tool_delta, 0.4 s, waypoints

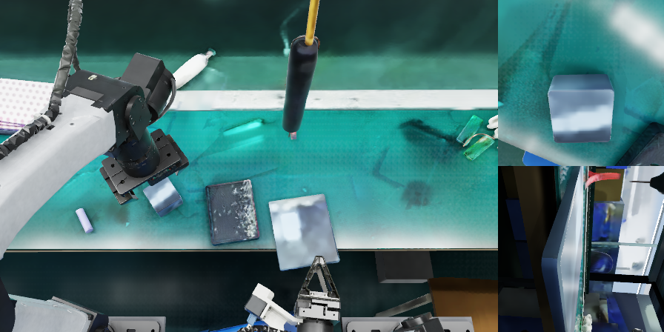R 108 707 116, 11 7 99, -3 -100 7, 58. L -164 633 244, 0 100 -1, 83 0 56, 76. Camera 720, -1 92 40, 100 1 0

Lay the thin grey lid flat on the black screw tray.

R504500500502502504499 L500500500500500500499
